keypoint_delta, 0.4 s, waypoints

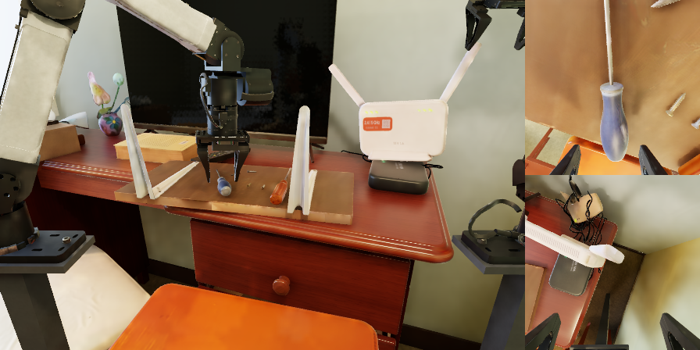R 463 -21 676, 1 89 45, 100 0 -3, 95. L -86 227 607, -5 100 -3, 98 6 18, 53. Camera 289, 0 35 94, 100 1 0

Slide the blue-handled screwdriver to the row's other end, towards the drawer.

R500500500 L497524503517496511510504501
